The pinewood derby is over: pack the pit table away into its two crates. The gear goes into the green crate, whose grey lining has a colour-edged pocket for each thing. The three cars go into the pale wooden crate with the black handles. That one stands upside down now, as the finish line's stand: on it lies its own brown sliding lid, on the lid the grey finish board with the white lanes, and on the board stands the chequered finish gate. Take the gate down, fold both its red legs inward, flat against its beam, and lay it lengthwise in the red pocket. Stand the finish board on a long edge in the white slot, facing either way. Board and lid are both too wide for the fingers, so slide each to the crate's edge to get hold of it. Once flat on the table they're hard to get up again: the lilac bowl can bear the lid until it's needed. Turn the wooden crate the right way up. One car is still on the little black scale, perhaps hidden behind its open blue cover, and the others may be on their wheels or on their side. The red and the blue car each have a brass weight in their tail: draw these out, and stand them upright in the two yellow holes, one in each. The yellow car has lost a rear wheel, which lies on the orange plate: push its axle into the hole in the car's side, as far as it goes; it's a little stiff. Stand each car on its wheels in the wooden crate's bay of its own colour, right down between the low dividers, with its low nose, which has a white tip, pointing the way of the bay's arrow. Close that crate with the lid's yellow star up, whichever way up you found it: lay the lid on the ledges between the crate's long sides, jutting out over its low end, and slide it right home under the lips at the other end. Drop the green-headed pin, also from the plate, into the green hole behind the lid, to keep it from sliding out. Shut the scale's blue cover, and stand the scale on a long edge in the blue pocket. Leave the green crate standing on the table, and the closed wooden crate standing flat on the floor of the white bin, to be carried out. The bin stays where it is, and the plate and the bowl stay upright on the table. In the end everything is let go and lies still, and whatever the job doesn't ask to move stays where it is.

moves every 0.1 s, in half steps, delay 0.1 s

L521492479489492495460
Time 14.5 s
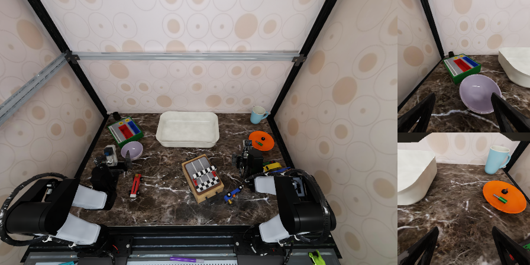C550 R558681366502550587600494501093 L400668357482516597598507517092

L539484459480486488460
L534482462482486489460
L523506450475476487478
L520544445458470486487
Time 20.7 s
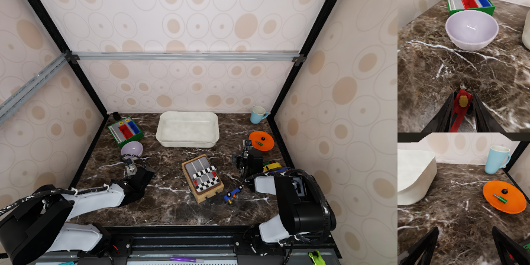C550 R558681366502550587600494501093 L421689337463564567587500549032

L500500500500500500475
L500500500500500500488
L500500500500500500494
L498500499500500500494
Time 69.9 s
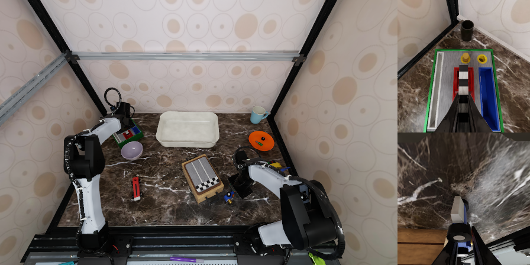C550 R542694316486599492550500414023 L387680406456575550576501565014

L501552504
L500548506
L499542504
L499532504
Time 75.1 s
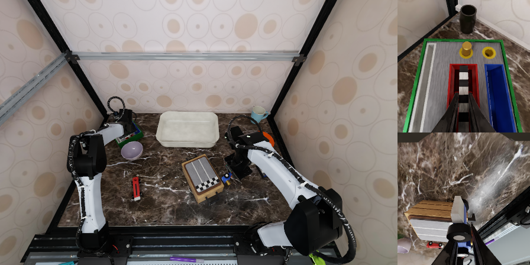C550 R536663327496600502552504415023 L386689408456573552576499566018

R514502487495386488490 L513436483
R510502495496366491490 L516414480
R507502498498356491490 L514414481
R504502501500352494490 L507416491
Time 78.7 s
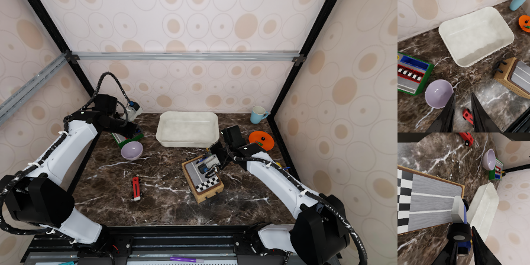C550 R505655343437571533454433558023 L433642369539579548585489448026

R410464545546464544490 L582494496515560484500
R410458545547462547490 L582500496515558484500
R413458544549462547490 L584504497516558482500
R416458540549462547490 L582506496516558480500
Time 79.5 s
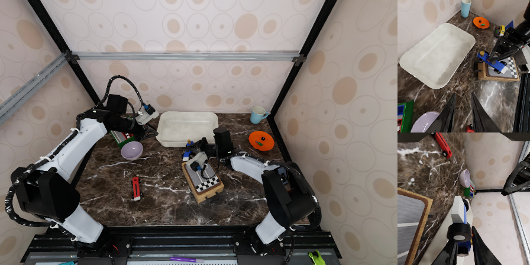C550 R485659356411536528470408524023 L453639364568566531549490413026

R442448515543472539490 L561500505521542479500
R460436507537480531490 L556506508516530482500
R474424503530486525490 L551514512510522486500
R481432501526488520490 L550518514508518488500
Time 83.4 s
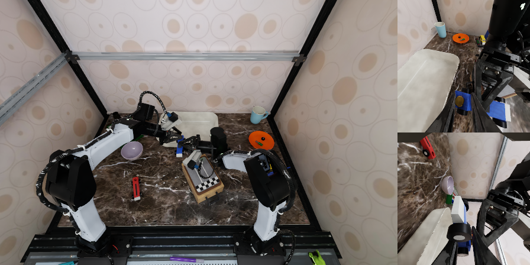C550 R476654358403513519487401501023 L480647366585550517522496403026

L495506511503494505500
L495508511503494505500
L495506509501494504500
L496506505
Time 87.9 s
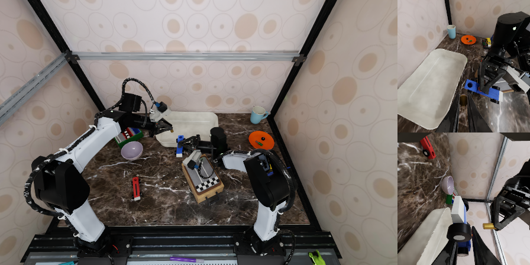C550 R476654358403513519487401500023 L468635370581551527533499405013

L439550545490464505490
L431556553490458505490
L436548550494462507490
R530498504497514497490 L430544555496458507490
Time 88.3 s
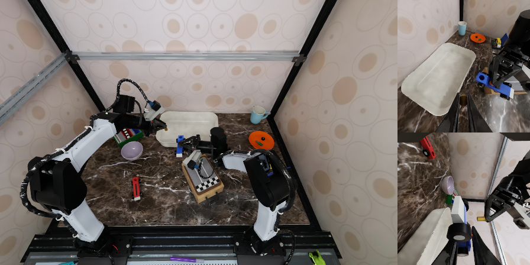C550 R476654358403513519487401500023 L458640376576553538548495412013

R559498511496528493490 L429540559496456505490
R566498508494530492490 L435540552496460505490
R576496509493534490490 L428542554495458505490
R579502508491536489490 L425546560495454505490
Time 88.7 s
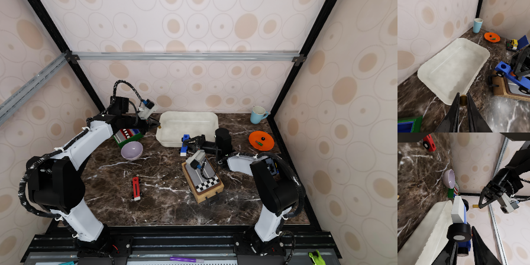C550 R484652360406515531485401503023 L450642383568554550562495421013

R570514503489530488490 L433548554495458505490
R574518502489532488490 L428558556492456506490
R578520504489534488490 L423564559492454506490
R571522499489530488490 L430566555492458506490
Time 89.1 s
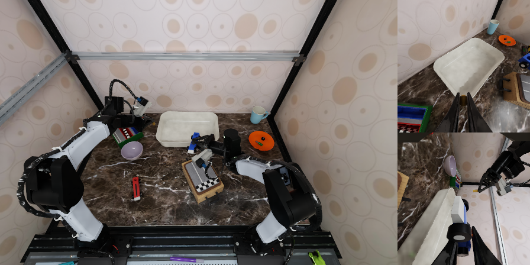C550 R494651361412520544482402508023 L442643388559554560573496431013

R574518502489534488490 L423576559490456505490
R578518504489536487490 L420580562488452505490
R571522499489532488490 L426576556489458503490
R577522501487532488490 L421572559491454504490
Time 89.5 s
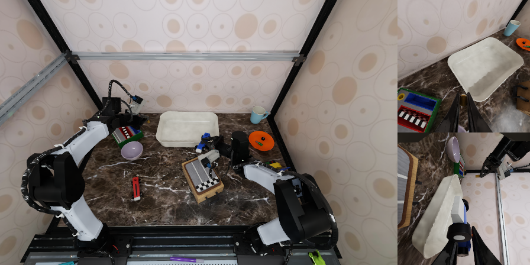C550 R507651363424526559479403516023 L432648396546557568585495447013

R579526502487534488490 L415564563493452504490
R571528498487530488490 L425554558496456505490
R574530496487532488490 L420550562496454505490
R580532498487536488490 L414544567498452506490
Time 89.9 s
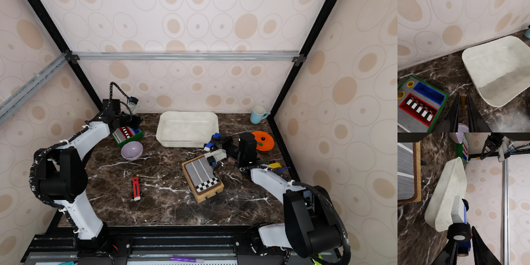C550 R516652364434531568478405522023 L424654401535560572592494460013

R571532498486532490490 L422538563500456506490
R577540499486534490490 L415542563498454506490
R580546498486534490490 L412548562496450505490
R572546496488532490490 L420544556498454506490
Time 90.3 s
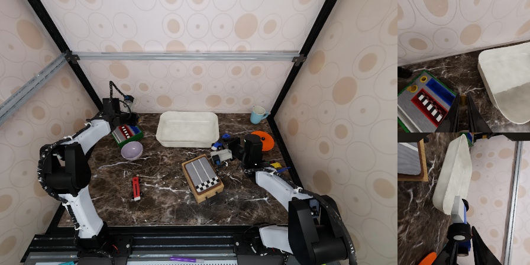C550 R527655365448537577478407529023 L415657408521561576597495476013

R568556494490530491490 L419550552496454505490
R563564497492528491490 L417550549496454505490
R566568500492528491490 L416548553496454505490
R561574505496526493490 L413552548496454505490
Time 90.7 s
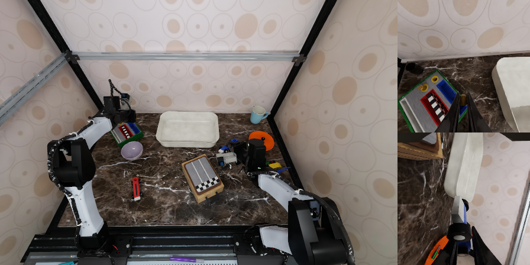C550 R538663365462544581478410538023 L406660416508562578600496493013

R552580507498524493490 L413558544495454505490
R549586504500522494490 L414562540493452504490
R545582504502522494490 L414562540491452504490
R541566508505520495490 L417562535491454504490
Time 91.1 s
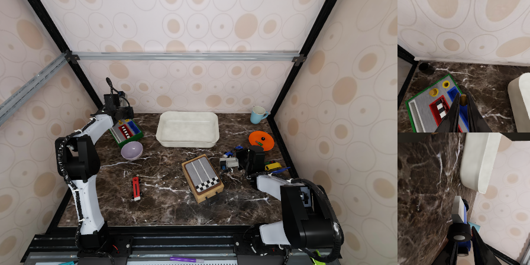C550 R546677364473550582479413546023 L397663424495561579600497509013

R537550510507516496490 L423560528490458505490
R531536509509514498490 L431560518490460505490
R523518507509510498490 L446556507490468505490
R512516503508506500490 L456564502491474504490
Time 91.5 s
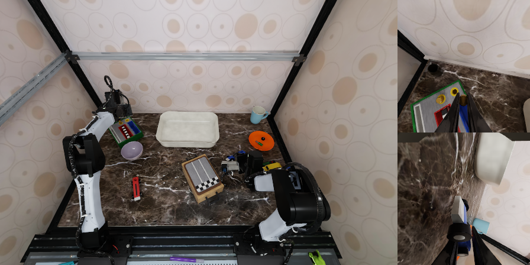C550 R551687365481551584481414548023 L389665429483562577597497523013

R508516500506504500490 L463566500493480504490
R507522498 L465568500493482504490
R506524493 L466566503495482505490
R506520493 L468564503495482505490
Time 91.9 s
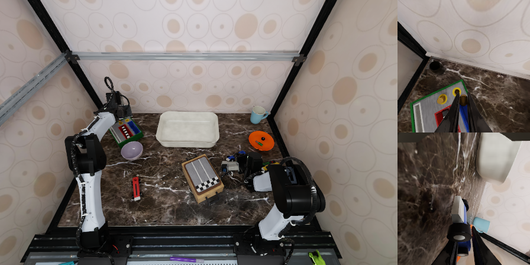C550 R551689366482549585481413546023 L388668429481564575596497527013

R506520493 L470562504496482505490
R506522493 L469558506498484506490
R504522493 L469554508500484506490
R504518493 L469550506500484506490
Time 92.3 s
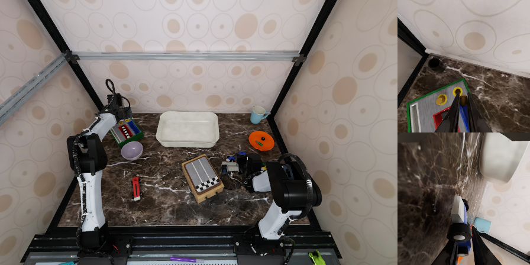C550 R552691367482549586482413546023 L387672429479565573596498529013

R503512490 L470548504498484506490
R503510490 L471548500496486505490
R503510490 L473546501496486505490
R503510490 L473544501496486505490
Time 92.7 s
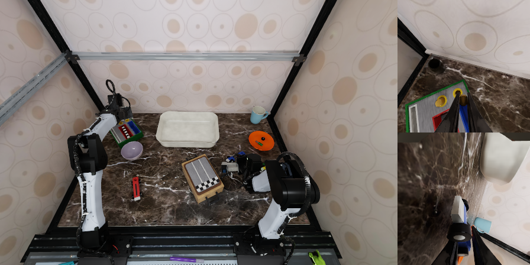C550 R552691367482548586482413545023 L387672430479564574596498529013

R503512490 L473546501496486505490
R502510492 L477540500496488505490
R504508495 L484522499499492504490
L489500501501494502490
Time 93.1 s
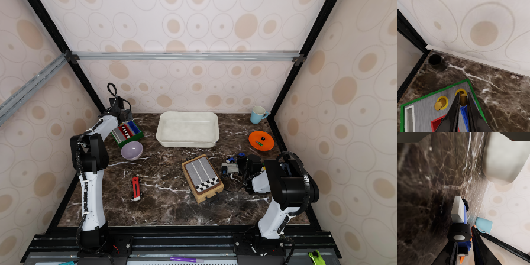C550 R552693366483549586482413546023 L384679430475566571594500533013

L495490503
L499492502
L502494501
L504496501
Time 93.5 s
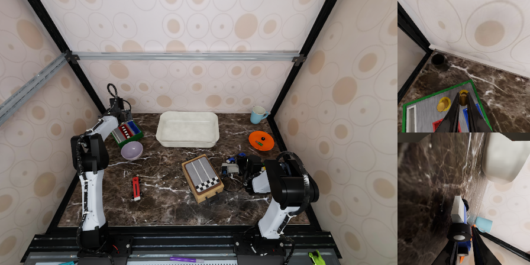C550 R552692366483548586482413545023 L383679430472565571593501536013

L504494501
L504496501
L504496501
L504496501
L502496501
L502496501
L502496501
L502496501
L502496501
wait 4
R498500499500500500514
R498500499500500500511
R498500499500500500510
hold
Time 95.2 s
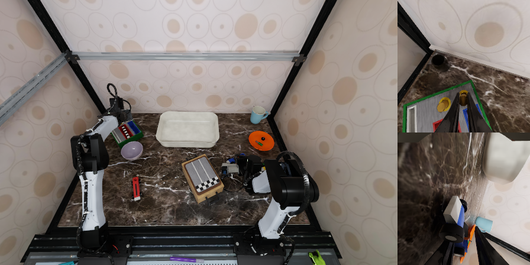C550 R552693366483548586482413545034 L383678430472565571593501536013

hold
hold
R502492486
R504484472
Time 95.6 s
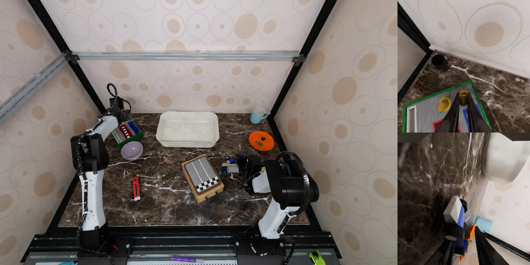C550 R552693365483549586482413546034 L383678430472565571593501536013

R505482476
R504470480
R505472483
R507478475
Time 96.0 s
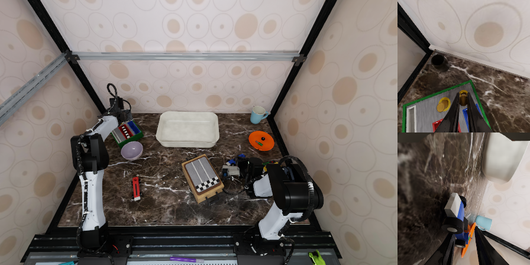C550 R552691361483548586482413545034 L383678430473565571593501536013

R505484483
R502488486
R500492485
R499492481
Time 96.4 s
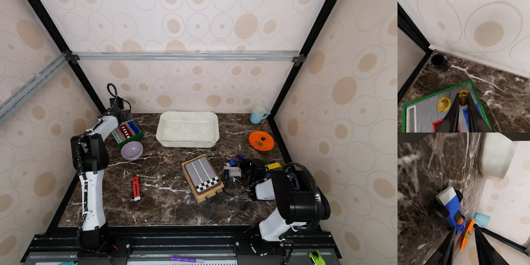C550 R554689359484547587483412545034 L383679430473565571593501536013

R502490480
R500490479
R501492484
R497498489496494499500
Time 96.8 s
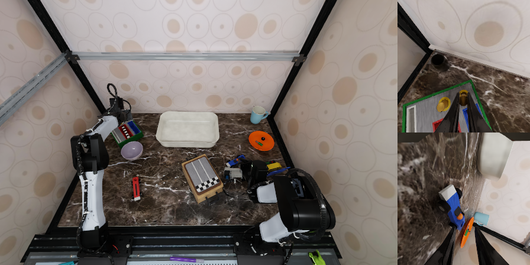C550 R554687357484547587483412544034 L383679430473565571593501536013

R498502491496496499500
R498502493496496499500
R497500495
R497500495
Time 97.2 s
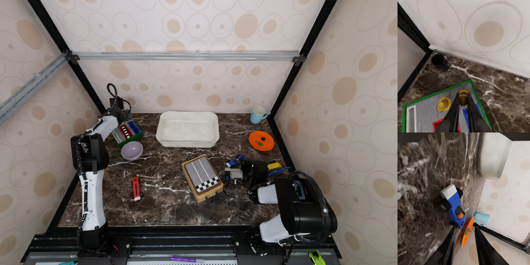C550 R554687356484548586483412545034 L383679430473565571593501536013

R497498497
hold
hold
hold
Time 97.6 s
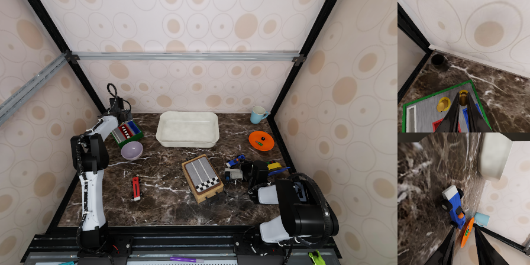C550 R554687355483548586482413546034 L383679430473565571593501536013

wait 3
L500504500
L500508500
L500512500
L500516500
L502520501
L500524500
L500524500
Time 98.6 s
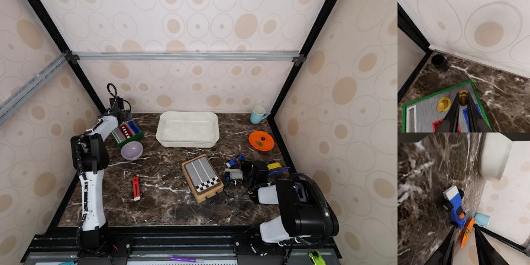C550 R554687355483549586482413546034 L383678430473565571593501536013

L500526500
L501528498
L501528498
L499528498
L501528498
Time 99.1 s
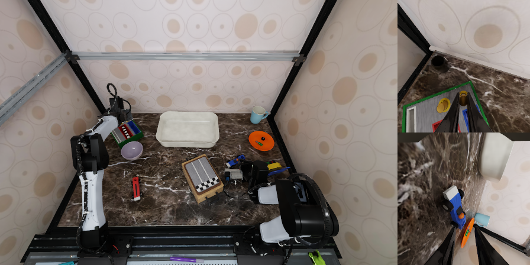C550 R554687355483549586482413546034 L383678430472564572593500536013

L499528496
L501526496
L501520498
L500514500
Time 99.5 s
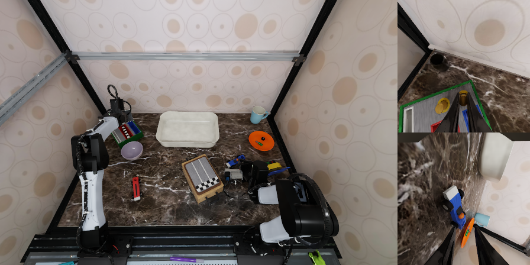C550 R554687355483549586482413546034 L383680430472564572593500536013

L500512500
L499514498
L501514498
L501512498
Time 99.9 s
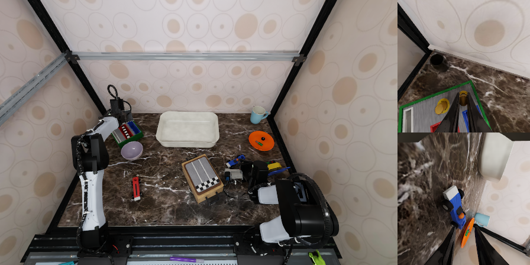C550 R554687355483549586482413546034 L383680430472564572593500536013

L501508498
L499504498
hold
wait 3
R494470498491502508486 L501506498
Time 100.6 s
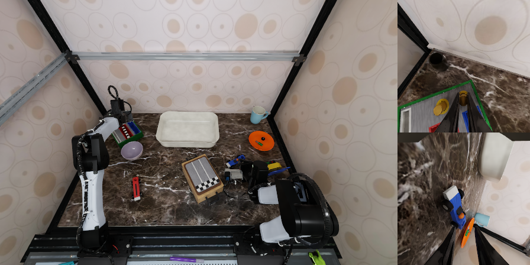C550 R554687355483549586482413546034 L383681430472564572593500536013

R487442496484506514486 L501510498
R485428496480508519492 L501512498
R479440486466510524500 L501514498
R480474469449512527500 L501518498
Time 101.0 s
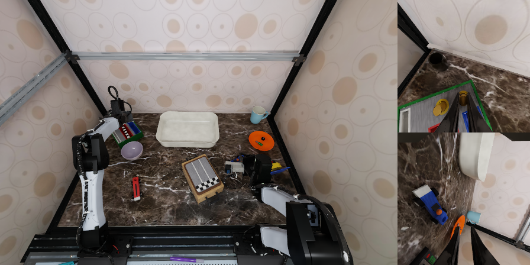C550 R552671358481544588488410542020 L383681430472564572593500536013

R483500464448512523500 L501516498
R484496462447514524500 L499514498
R482496462444516528500 L499510498
R477496464442518529500 L501508498
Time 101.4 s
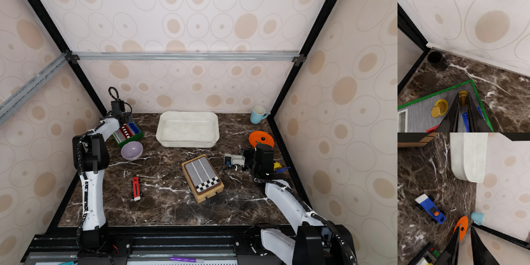C550 R549663357479555581501418557020 L383682430472564572593500536013

R475496464444522530500 L501508498
R474516461442524529500 L501508496
R476532460438526528500 L499506498
R478538460438526526500 L499506498
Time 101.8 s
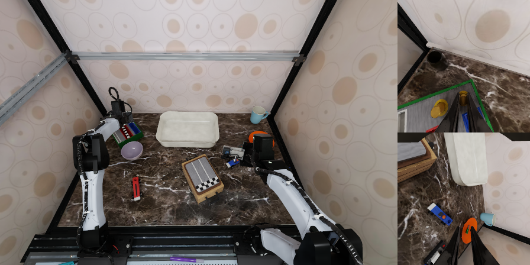C550 R545657355476566571518431570020 L383683430472564572593500536013

R477534462441528523500 L501504498
R477532464444530521500 L501504498
R477530464445530520500 L501504498
R479532465443532517500 L501504498
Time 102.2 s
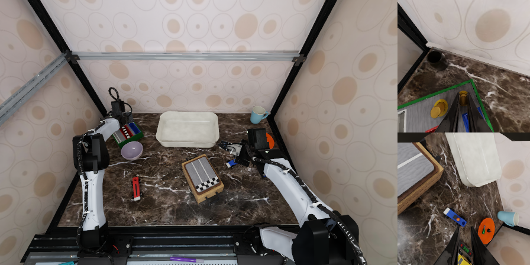C550 R540658353474579556537454581020 L383683430472564572593500536013

R479532465444532515500 L501504498
R477532462442534513500 L501502498
R478534460443534511500 L501502498
R479532459443536509500
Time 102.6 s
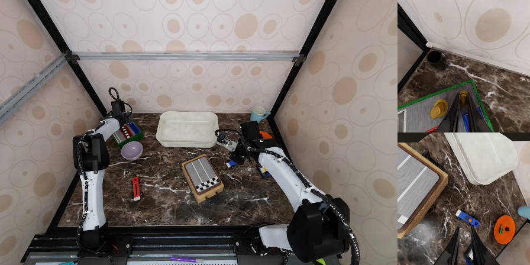C550 R536660352474586544550473582020 L383683430472564572593500536013

R479532459444536507500
R479530459443538502500
R480530459444538501500
R481530457445538497500
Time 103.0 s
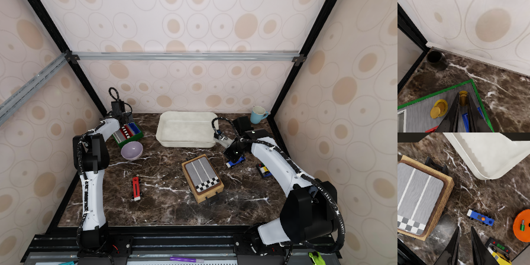C550 R531662351475592529564493576020 L383683430472564572593500536013

R484530454443538494500
R485530452444538492500
R485530452445540490500
R479534448445540488500
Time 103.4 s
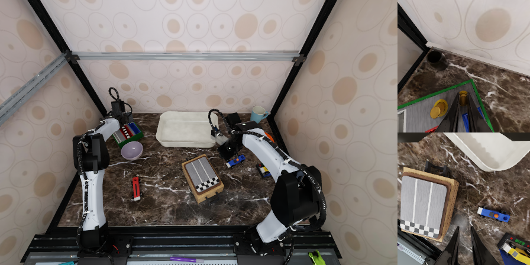C550 R527664350478597515577507564020 L383683430472564572593500536013

R476536445445538488500
R485530450455528489500
R489528451465518490500
R488524453475510493500
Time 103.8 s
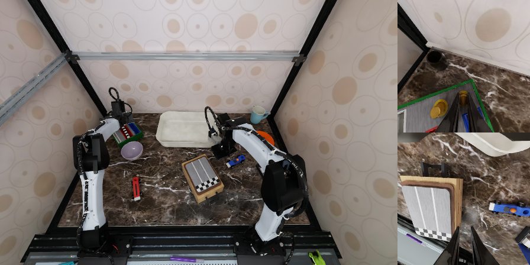C550 R522668347482598501586515548020 L383683430472564572593500536013

R485524456479504494500
R489528457481502495500
R493532460481500495500
R494532461481500495500
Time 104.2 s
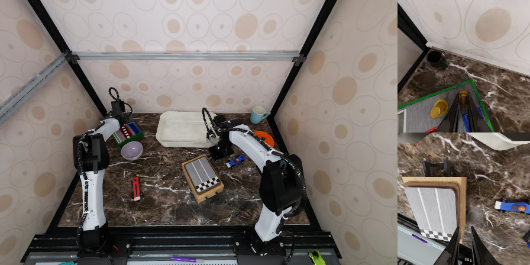C550 R519669345483598499588516545020 L383683430472564572593500536013

R491530464483500495500
R491530464483500495500
R497528466483500495500
R501524467483498495500
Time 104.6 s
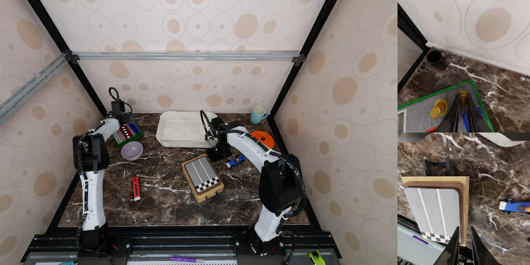C550 R517671344483598499588516544020 L383683430473564572593500536013

R505522468483498495500
R505522468483498495500
R505522468483498495500
R505522468483498495500
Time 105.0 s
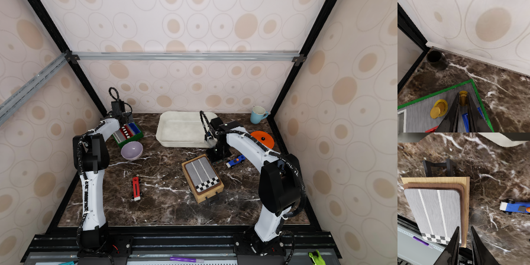C550 R517671344483598499588516544020 L383683430473564572593500536013

R504518470483498495500
R505512476487498496500
R504506485492498498500
R503500490
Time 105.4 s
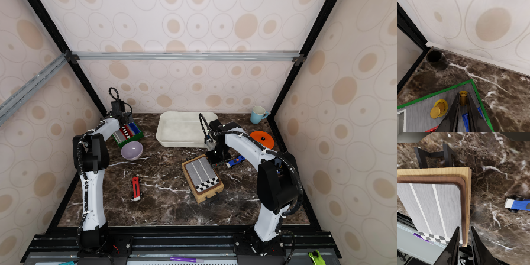C550 R517674341485599493588517544020 L383683430473564572593500536013

R501500496
hold
hold
hold
